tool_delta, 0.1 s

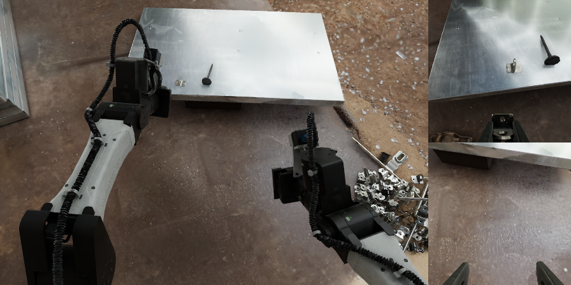R 173 656 258, -12 72 68, 98 0 18, 70. L -138 646 455, 13 70 71, 98 -1 -17, 20. Camera 813, 0 90 44, 100 0 0

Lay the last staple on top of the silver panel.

R500500500500500500501 L510487530504495496495
